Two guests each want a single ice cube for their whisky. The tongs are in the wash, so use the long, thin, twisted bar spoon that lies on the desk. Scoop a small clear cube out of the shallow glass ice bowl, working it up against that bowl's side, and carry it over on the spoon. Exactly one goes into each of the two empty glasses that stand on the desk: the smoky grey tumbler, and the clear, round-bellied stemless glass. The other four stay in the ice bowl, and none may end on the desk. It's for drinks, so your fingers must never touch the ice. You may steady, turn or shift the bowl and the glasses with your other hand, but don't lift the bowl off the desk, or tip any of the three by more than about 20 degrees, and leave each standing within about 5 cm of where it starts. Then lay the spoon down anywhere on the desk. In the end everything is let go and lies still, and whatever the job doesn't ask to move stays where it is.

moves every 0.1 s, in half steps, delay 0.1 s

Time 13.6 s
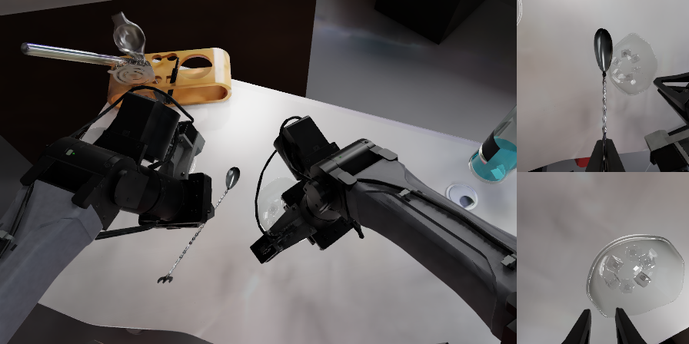C562 R515660308490598517444480581025 L477639305539590517592461493004

R576382566510606527506 L573478504442436481500
R587364563513620533509 L578476520446434474500
R595362553511628535506 L581474532451434470500
R601368532509630537509 L579474538453432466500
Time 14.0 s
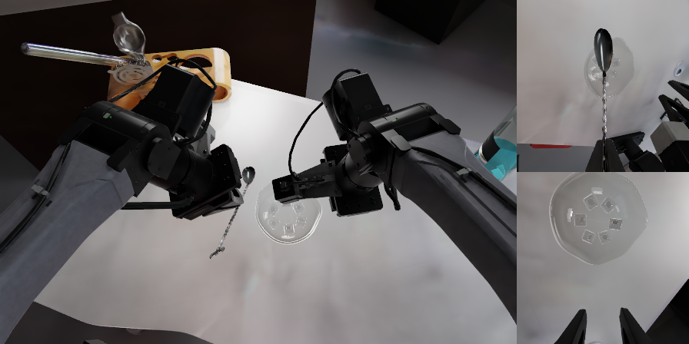C562 R528647318490596525492474596034 L489635308546588509584454529004

R602370518507630540506 L580474546455432464500
R604370502509630541509 L574484544455430464500
R606368493511630541506 L568494543455432464500
R605370478516630543509 L559500539457436465500
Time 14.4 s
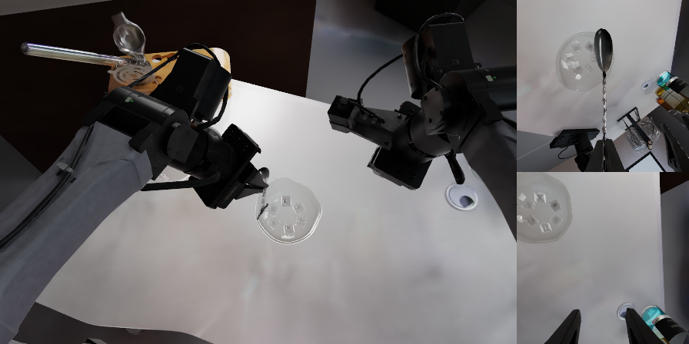C562 R545630322493594533556476579045 L498632313557582508561452563004

R602372468517628543507 L551510536459440467500
R587386461517616541510 L540528529462452475500
R573394460517604537506 L534540523465460483500
R547418466516576529509 L526534518475472490500
